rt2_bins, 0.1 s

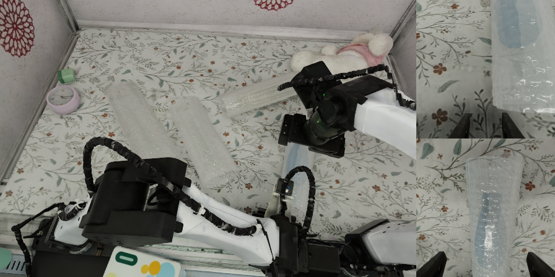R 237 -197 113, 24 -2 -97, -18 -98 -3, 88. L 87 -133 30, 67 -14 -73, -18 -98 2, 35. Camera -121 3 692, 52 4 -85, 8 -100 0

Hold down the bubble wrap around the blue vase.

0 136 126 132 128 128 129 12 131 127 127 127 127 129 158
